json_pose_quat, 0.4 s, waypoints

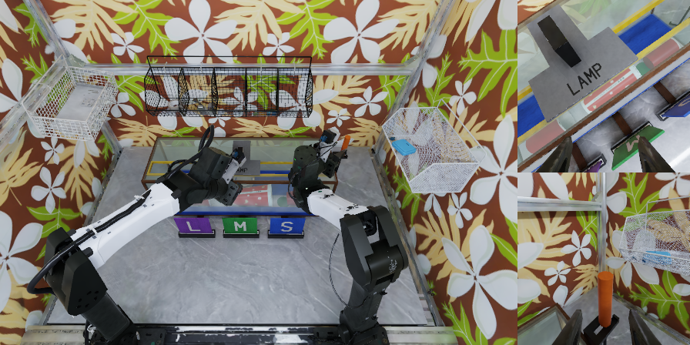R 480 -301 282, 67 -75 0, -75 -67 0, 43. L 376 26 235, 60 -31 -73, -58 -80 -13, 56. Camera -118 -54 895, 63 0 -77, -1 -100 0
{"right": {"position": [0.480, -0.301, 0.282], "rotation": [0.290, 0.646, -0.288, 0.645], "gripper": 0.043}, "left": {"position": [0.376, 0.026, 0.235], "rotation": [0.052, 0.878, -0.309, 0.361], "gripper": 0.056}}

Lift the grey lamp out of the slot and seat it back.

{"left": {"position": [0.424, 0.013, 0.266], "rotation": [0.024, 0.880, -0.114, 0.461]}}
